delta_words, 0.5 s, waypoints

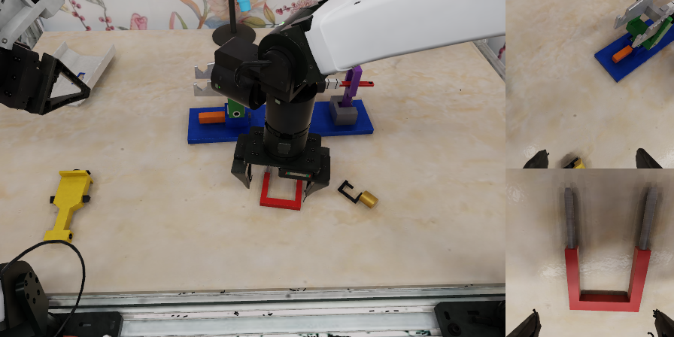R 38 437 327, -3 100 3, 99 4 -14, 89. L -254 283 379, 38 71 59, 85 -1 -53, 64. Camera 481, 0 77 63, 100 1 0

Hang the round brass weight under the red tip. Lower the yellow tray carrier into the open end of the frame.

R right 23 up 47 near 5 tipnear 3 ccw 6 tipright 4 L left 15 down 28 near 5 tipnear 17 ccw 9 tipleft 5 close 1
